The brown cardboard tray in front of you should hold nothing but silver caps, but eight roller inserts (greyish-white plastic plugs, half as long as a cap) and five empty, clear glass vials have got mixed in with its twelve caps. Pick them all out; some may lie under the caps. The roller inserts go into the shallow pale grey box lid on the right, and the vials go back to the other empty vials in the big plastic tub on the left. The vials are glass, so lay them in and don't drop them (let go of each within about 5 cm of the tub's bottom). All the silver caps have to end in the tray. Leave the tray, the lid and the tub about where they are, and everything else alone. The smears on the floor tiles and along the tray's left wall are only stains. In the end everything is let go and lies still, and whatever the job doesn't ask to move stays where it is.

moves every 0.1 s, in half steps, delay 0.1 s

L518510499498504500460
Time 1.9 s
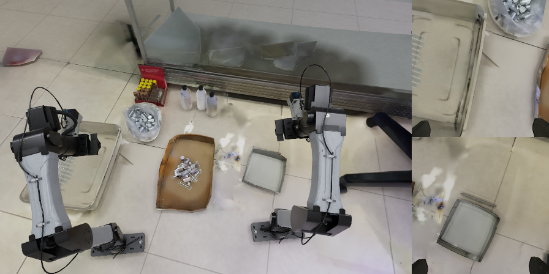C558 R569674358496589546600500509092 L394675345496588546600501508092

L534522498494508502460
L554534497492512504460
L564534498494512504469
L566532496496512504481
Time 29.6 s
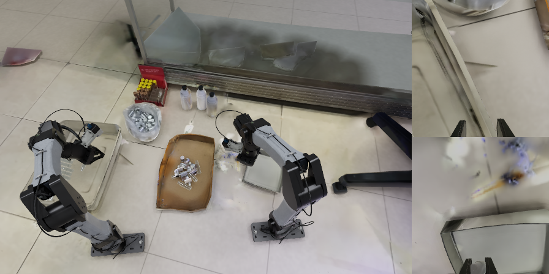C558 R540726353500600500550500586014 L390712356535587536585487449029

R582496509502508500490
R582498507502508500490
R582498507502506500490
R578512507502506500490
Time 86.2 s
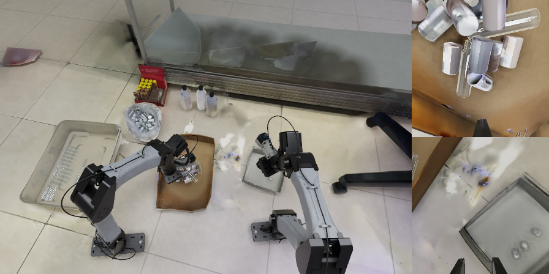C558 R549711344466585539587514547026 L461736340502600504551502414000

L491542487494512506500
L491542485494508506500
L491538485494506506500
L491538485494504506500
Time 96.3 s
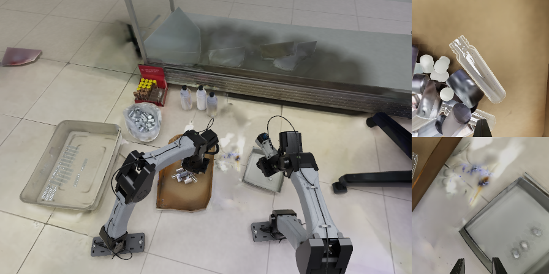C558 R549711344466585539587514547026 L485742348494600496594504467000

L505454520511498491500
L503458518509498491500
L501472514506500494500
L500488508
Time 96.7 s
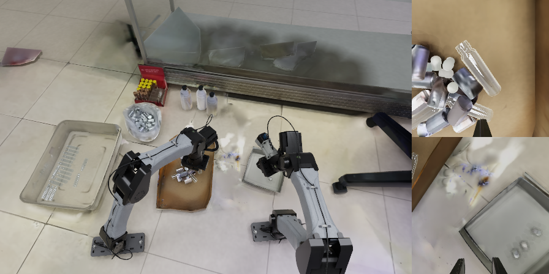C558 R549711344466585539587514547026 L486737350498600500595502468000

hold
L498504498
L500504498
L500504498
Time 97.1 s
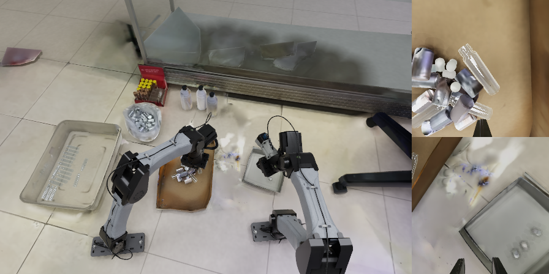C558 R549711344466585539587514547026 L486735351499600501595501468000

L500504498
L500504498
hold
L500504498
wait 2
L498498502500516500500
L498494506500532500500
L497490512500544500500
L497486518500550500500
L499494524502554500500
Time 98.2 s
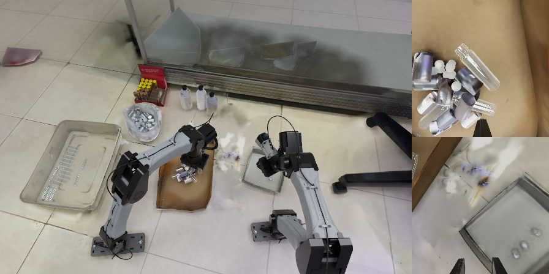C558 R549711344466585539587514547026 L485734351499600501589501455000

L501504524500556500500
L501518520498556502500
L503530518498558504500
L503538512498558504540
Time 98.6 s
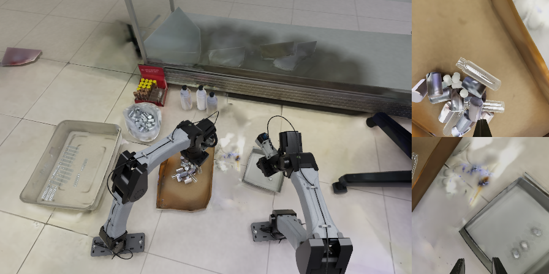C558 R549711344466585539587514547026 L486731354501600503574501433000

L503538510498558504540
L505536510498558504540
L507538514498556504537
L509538517500556502527
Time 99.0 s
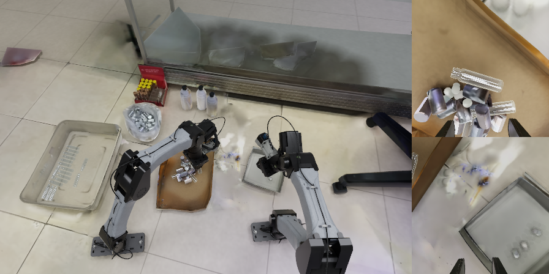C558 R549711344466585539587514547026 L486733355500600501555501416049

L509538515500556502509
L507536512500544502500
L505538512500530502500
L505538512500520502500
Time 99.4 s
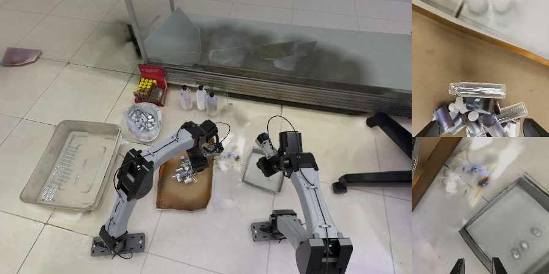C558 R549711344466585539587514547026 L487737356500600501529501404075

L502538508498512502500
L500540506498506502500
L498540504
L494542500496500506500
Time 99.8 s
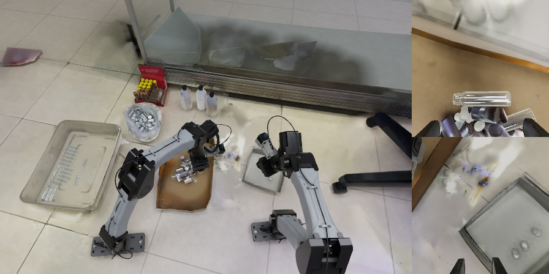C558 R549711344466585539587514547026 L488738357502600503523502403075

L488542495494500508500
L488540493494500508500
L488538493494500506500
L488538495494498506500
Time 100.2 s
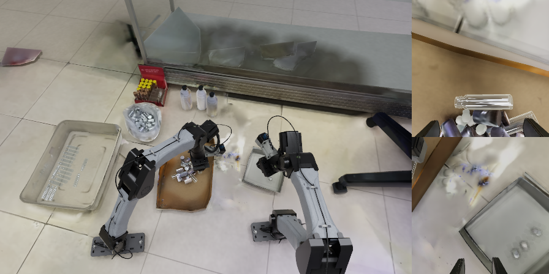C558 R549711344466585539587514547026 L489738358503600504522503403075

L488536493494498506500
L490530495494498506500
L494520498
L498508500
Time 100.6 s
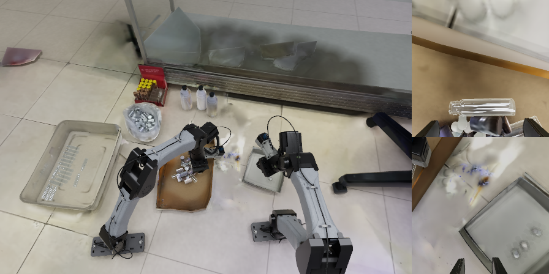C558 R549711344466585539587514547026 L488742357500600501523501403075

hold
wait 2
L502484500
L502470500
L495442490
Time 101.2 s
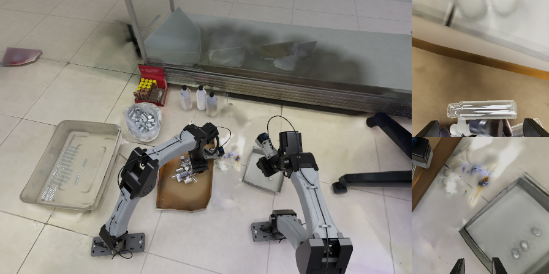C558 R549711344466585539587514547026 L487743356499600500523500403075

L491416485504500496500
L502434496508500493500
L517450513513500489500
L521472515511502491500
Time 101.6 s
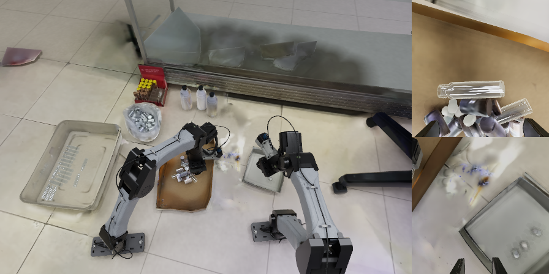C558 R549711344466585539587514547026 L485740354496600497523498403075

L521482515508502493500
L519488515506500494500
L519492515506500494500
L521500515506500494500
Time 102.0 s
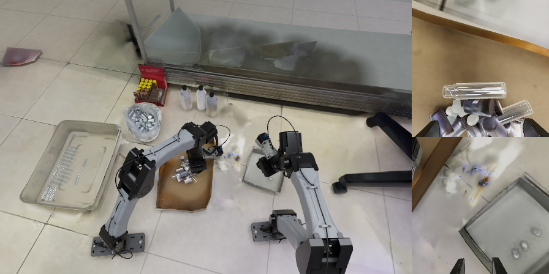C558 R549711344466585539587514547026 L486739355498600498523499403075

L517498511504500496500
L513500509
L513500509
L513500509504500496500
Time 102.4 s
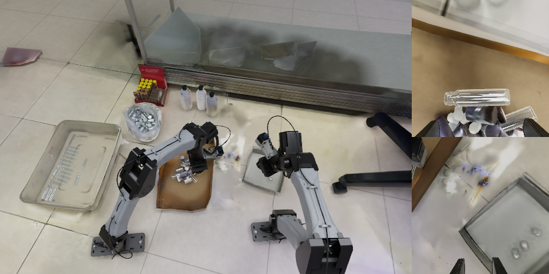C558 R549711344466585539587514547026 L486741356498600499523499403075

L514500507504502496500
L510500505
L508498502
L506498500
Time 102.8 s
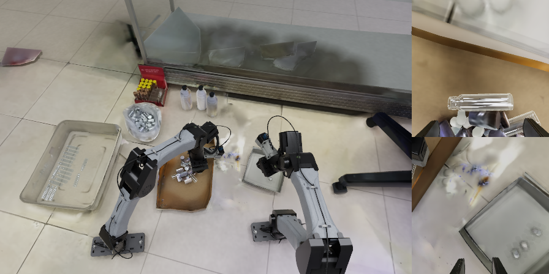C558 R549711344466585539587514547026 L487741357499600500523500403075

L506500500
L506498500
L506500500
L506500500
L506498500
L504498500
L504496500
L504496500
L504496500
L502496502
L500506500
L496516498500500500500
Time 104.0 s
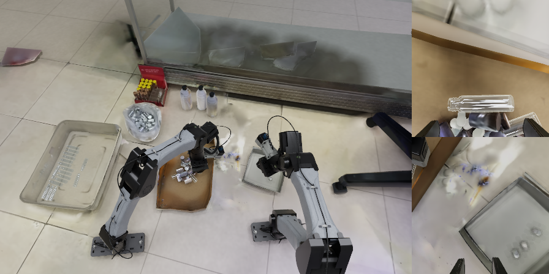C558 R549711344466585539587514547026 L487742357499600500523500403075

L493524492
L487530487496500506500
L489530487494500506500
L491530489496500504500
